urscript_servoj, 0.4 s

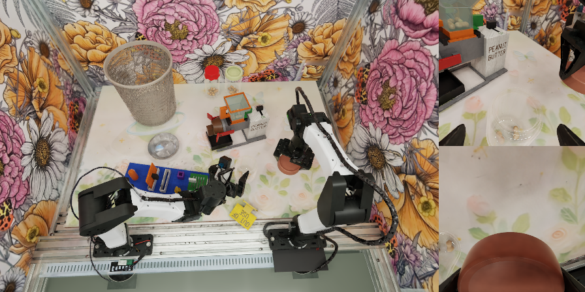R joints 3 85 68 -75 0 31, 240 -293 132, -2 0 -100, -48 -88 1, 83. L joints -74 97 42 37 -35 -21, 211 -94 149, 77 -59 -25, -57 -81 16, 85. Camera -155 -19 937, 51 -2 -86, -4 -100 0
servoj([0.0549, 1.4802, 1.1954, -1.3171, -0.0030, 0.5400]) # right
rq_move(33) # right
servoj([-1.2980, 1.7004, 0.7352, 0.6418, -0.6176, -0.3629]) # left
rq_move(28) # left

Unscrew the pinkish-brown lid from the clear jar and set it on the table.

servoj([-0.0520, 1.5745, 0.9426, -0.9146, 0.0022, 0.3221]) # right
rq_move(42) # right
servoj([-1.2398, 1.9813, 1.4052, -0.2144, -1.0560, -0.7444]) # left
rq_move(57) # left
